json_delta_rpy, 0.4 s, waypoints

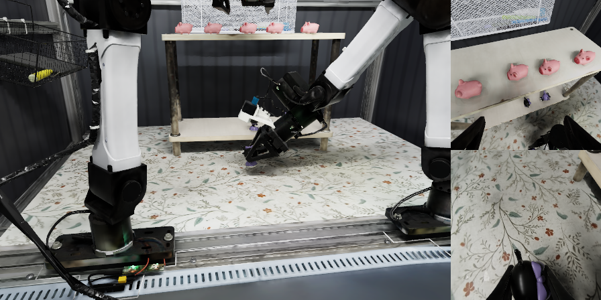R 269 16 61, 12 75 -65, 98 -18 -3, 35. L 356 15 405, 80 -31 -51, -36 -93 0, 93. Camera -445 175 364, 92 -12 -37, -13 -99 0

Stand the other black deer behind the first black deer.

{"right": {"position": {"x": 99.6, "y": 25.3, "z": 40.2}, "rotation": {"roll": 2.6, "pitch": -2.5, "yaw": -28.2}, "grip": 0.32}, "left": {"grip": 1.00}}
